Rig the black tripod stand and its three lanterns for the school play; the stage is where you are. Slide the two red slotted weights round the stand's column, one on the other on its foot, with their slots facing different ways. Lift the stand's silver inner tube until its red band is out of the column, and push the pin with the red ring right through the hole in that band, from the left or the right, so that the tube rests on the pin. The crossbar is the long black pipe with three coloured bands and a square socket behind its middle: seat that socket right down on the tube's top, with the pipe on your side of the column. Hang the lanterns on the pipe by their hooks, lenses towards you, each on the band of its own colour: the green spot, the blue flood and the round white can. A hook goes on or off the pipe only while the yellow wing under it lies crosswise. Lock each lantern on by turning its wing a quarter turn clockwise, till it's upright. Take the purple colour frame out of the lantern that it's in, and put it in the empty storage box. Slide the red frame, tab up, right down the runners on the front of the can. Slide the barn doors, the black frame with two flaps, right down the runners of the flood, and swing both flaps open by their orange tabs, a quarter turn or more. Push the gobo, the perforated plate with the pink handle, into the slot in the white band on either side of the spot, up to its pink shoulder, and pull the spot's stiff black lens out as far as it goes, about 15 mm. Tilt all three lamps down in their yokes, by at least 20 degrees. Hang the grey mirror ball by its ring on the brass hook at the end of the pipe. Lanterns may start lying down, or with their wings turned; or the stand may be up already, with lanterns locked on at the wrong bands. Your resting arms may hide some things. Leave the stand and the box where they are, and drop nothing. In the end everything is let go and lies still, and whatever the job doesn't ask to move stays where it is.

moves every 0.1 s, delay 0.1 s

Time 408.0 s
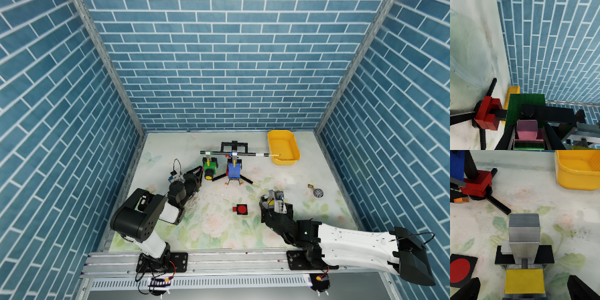C550 R555699335487552585599501515088 L475686374540503591497400505030

L485499466
L486503471
L488506478497500501500
L492510487496500502500
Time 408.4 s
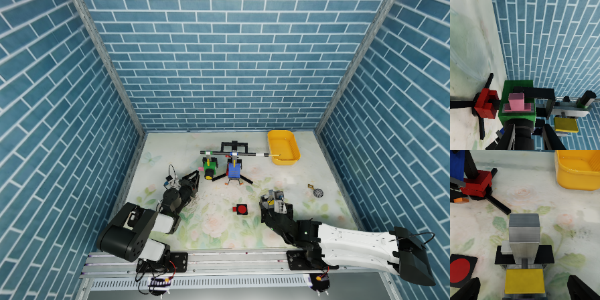C550 R555699335487552585599501515088 L472682365540500591495400502030

L495511492495500502500
L496511495496500502500
L496511496496500502500
L496510496497500502500
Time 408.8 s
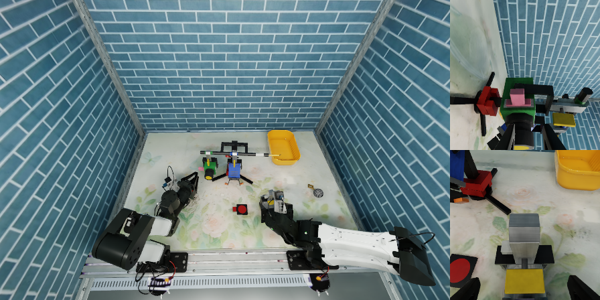C550 R555699335487552585599501515088 L471682364541500591496400502030

L496510496497499502500
L496510496497499502500
L496510496497499502500
L496510496497499502500
L496510496497499502500
L496510496497499502500
L496508497497499501500
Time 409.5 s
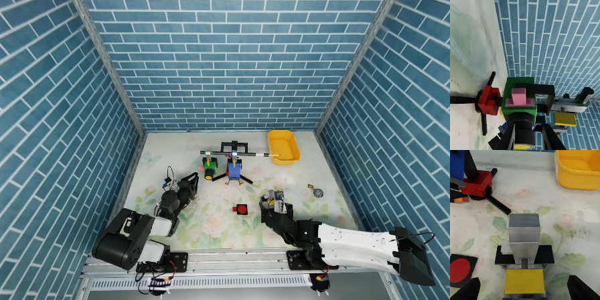C550 R555699335487552585599501515088 L471683363541501591496400503030

L496505499
L497501500
L498500500
hold
